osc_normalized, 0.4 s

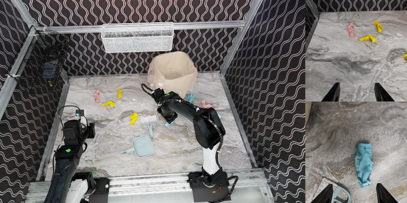R 346 -124 66, 18 -11 -98, -80 -59 -8, 61. L 278 302 163, 81 0 -58, 0 -100 0, 51. Camera -137 -6 974, 55 -3 -83, -6 -100 0

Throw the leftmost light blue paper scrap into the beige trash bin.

[0.005, 0.003, -0.007, -0.002, 0.001, -0.005, -0.32, 0.000, 0.000, 0.000, 0.000, 0.000, 0.000, -0.09]
